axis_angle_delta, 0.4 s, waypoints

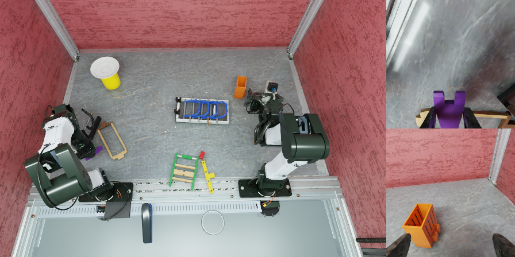R 377 -326 125, 98 -8 -17, -9 -99 -7, 99. L 148 379 56, -3 2 -100, 82 58 -1, 31. Camera -195 -17 917, 46 -2 -89, -3 -100 0

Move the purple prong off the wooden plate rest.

right position: 0.0 0.0 0.0
left position: -1.9 1.4 -2.1; rotation: -0.24 -0.42 0.88 5.6; gripper: 0.0
